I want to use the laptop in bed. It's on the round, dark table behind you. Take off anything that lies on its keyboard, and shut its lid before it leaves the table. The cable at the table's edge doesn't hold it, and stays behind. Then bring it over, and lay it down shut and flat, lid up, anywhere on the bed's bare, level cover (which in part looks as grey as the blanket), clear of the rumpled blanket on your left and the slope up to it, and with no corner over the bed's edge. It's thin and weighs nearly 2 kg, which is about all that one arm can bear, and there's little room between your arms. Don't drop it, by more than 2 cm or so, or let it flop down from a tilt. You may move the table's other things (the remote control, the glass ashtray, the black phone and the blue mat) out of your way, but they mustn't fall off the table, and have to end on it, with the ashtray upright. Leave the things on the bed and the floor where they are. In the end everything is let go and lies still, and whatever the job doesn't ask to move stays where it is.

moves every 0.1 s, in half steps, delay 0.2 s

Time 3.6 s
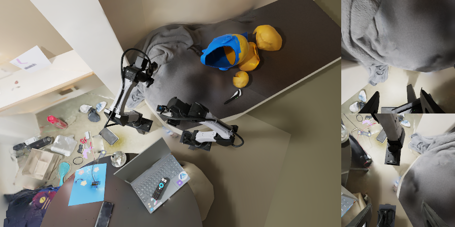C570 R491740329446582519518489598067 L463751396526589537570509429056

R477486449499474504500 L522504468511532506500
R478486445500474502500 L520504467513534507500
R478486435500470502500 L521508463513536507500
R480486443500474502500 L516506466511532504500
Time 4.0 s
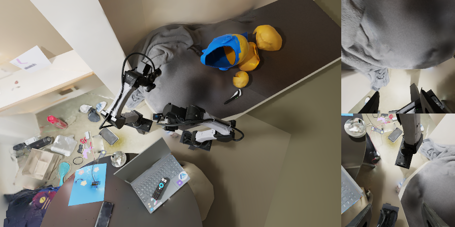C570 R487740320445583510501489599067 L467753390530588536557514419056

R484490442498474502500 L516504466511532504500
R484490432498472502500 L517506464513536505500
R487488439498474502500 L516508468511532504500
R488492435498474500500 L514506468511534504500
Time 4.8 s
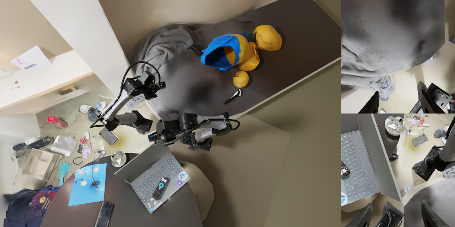C570 R482743297451586490463490592067 L472757377539587531524523406056

R497498430496474497500 L510508469512532502500
R499504429499476496500 L509508471512534502500
R502506423499474496500 L510508469514534503500
R500508423499474496500 L508506469514534503500
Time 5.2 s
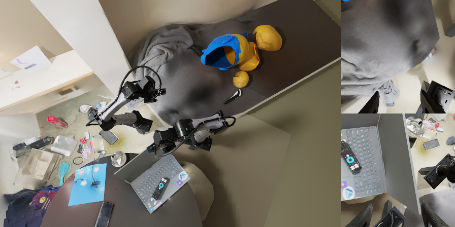C570 R482745286457589483448491585067 L474758371543586528508527404056

R500514423499476494500 L507506471514534503500
R501518421499476494500 L507506473512532500500
R501522417499476494500 L507506473512534500500
R504528421499478494500 L507506471512534500500
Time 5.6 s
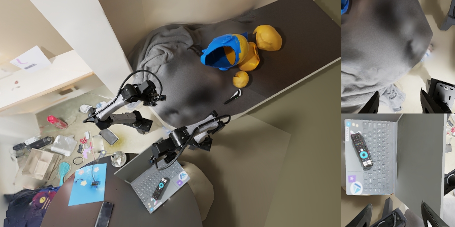C570 R484750274467592479434493575067 L475760366547585524491532406056

R506536424501480492500 L507506471514534499500
R510544425504480489500 L507506471514534499500
R508536447504486489500 L503502482511524498500
R507544450504488489500 L503502482510522500500
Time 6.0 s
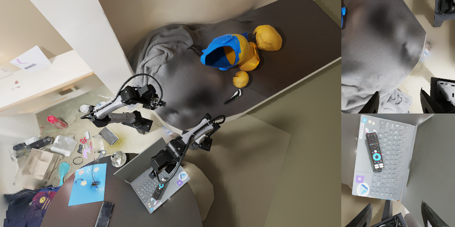C570 R485756261474594478424494564067 L476762360551584520474536411056

R510548449504488489500 L504504478511526498500
R515558442507486487500 L505504474511530498500
R513550454504490489500 L503502482511522498500
R511544463504492491500 L505500485509520498500
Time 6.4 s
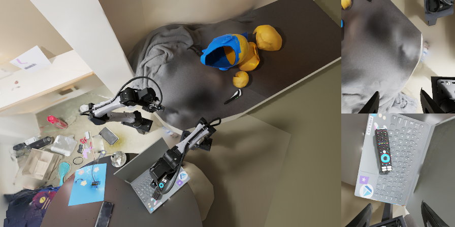C570 R487764254481596481418495557067 L476763356553584516463539416056

R510536469501494492500 L503500486509518498500
R510536469501494492500 L502500488509518498500
R509536473503494493500 L502500490507516497500
R507530475501496492500 L503500493507514497500
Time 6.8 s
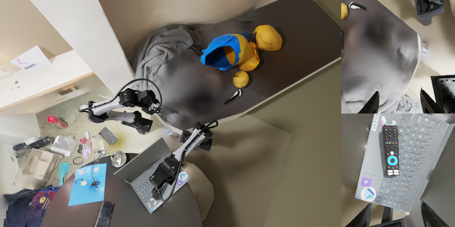C570 R488770249486598484415496553067 L476764354554583513455542421056

R506524477501496494500 L504498491507512497500
R506520479499498494500 L504498491505512497500
R506520481499498494500 L503498494505508497500
R506520481499498494500 L503498496505508497500
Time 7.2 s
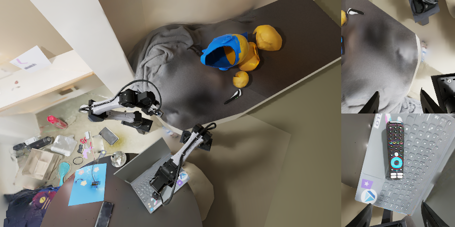C570 R489774247488598486414497551067 L477764352554583512450543425056

R506522481499498494500 L503498494505508497500
R507518483 L503496496505508497500
R505512485 L502496498505506497500
R505508487 L502496498503504496500
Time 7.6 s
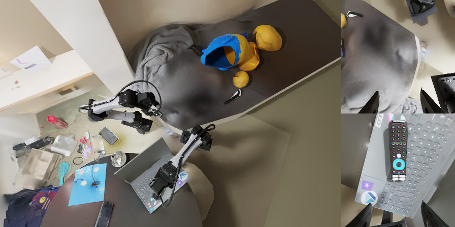C570 R490776246490599487413498550067 L477765352555583511449544426056

R505506487 L502496498
R502506488 L502496500
R502506488
R504506491
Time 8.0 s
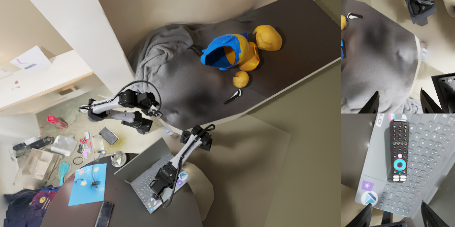C570 R490776245490599487413498550067 L477764351556582511448545427056

R503502494
hold
hold
hold
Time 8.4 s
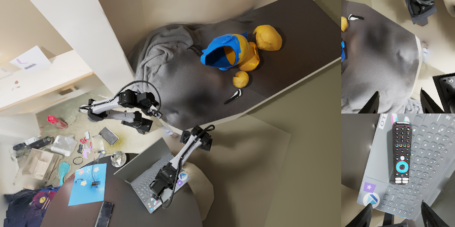C570 R490777244491599486413500550067 L477764351556582511448545428056

hold
R486522485
R473544471
R471554468
R475564473
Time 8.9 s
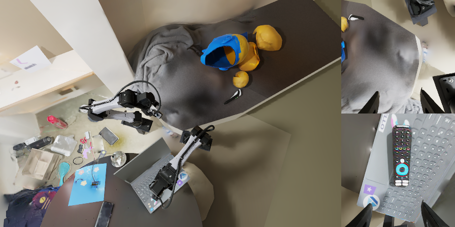C570 R488779241490598484413500550067 L477764351556582511448546428056

R477560473502502498500
R483548481
R490544490
R491538492
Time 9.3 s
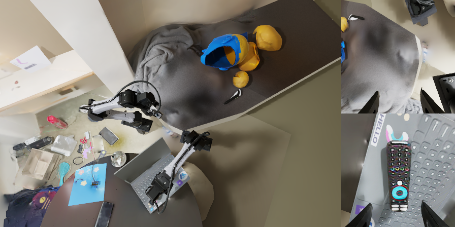C570 R483790236491599485414500550067 L477764351556582511448546428056

R493538493
R496530497
R500526500
R498520500
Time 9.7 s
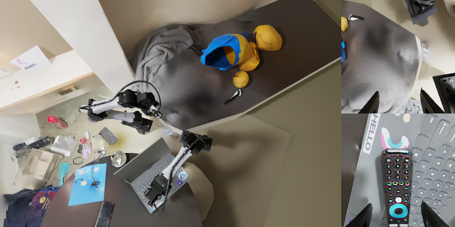C570 R482796234491599485414500551067 L477764351556582511448546428056

R498520500
R500522500
R500522500
R500520500
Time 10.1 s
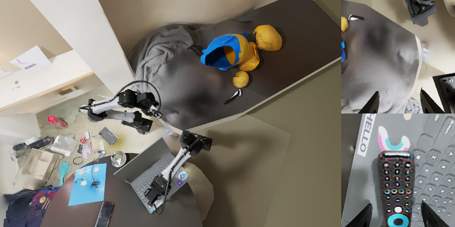C570 R481799234491598485414500551067 L477764351556582511448546428056

R500516500
R502510500
R502506502
R502504502
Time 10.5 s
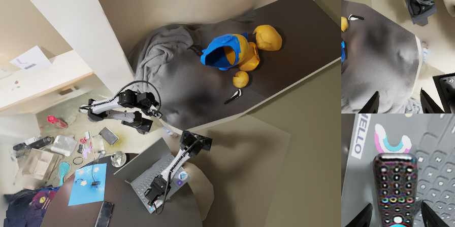C570 R481801234492599485414500551067 L477764351556582511448546428056

R500504502
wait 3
R500502500502500500460 L501502484504516499500
R500502500502500500460 L502506468508530500500
R500500500500500500460 L502508456513542498500
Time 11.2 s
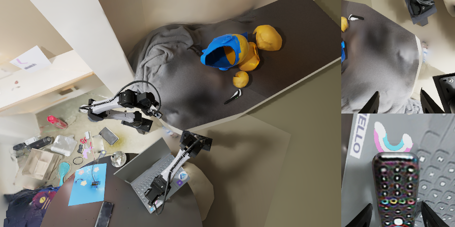C570 R481802234492599486414500551046 L477764351557582511447546429056

R500500500500500500461 L500508455514544499500
R502476498500500500461 L498508457515544497500
R505452495500500500461 L498510457515544497500
R511438476500498502490 L498510457515546497500
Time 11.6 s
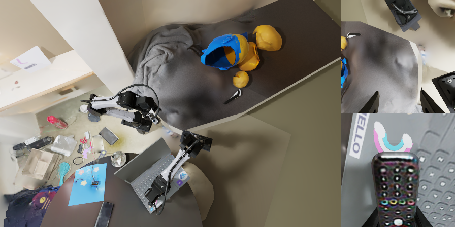C570 R481802234492599486414500551039 L477766343559581500432550446056

R509432451495496507490 L496510457515546495500
R515446432493494507490 L495508460515544495500
R522464425495492505490 L493508462513540494500
R518476434497494504490 L495506473513532496500
